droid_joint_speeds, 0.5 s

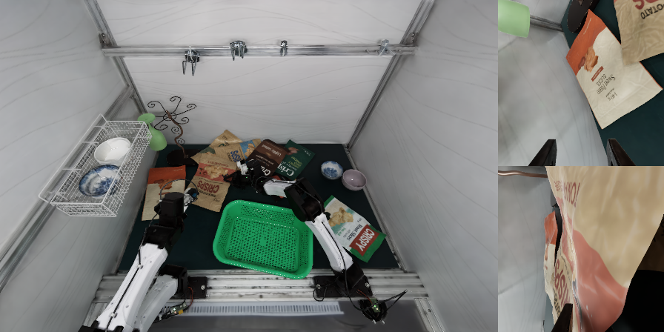R joints 35 150 105 20 -36 62, 477 156 37, 26 90 -34, 12 -38 -92, 14. L joints -10 43 33 -29 -34 51, 258 357 190, 74 44 -51, -29 -48 -83, 41. Camera -132 50 885, 64 -1 -77, -1 -100 0

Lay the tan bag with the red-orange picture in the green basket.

[-0.07, -0.25, -0.22, 0.14, -0.11, 0.09, 0.95, 0.00, 0.00, 0.00, 0.00, 0.00, 0.00, 0.55]
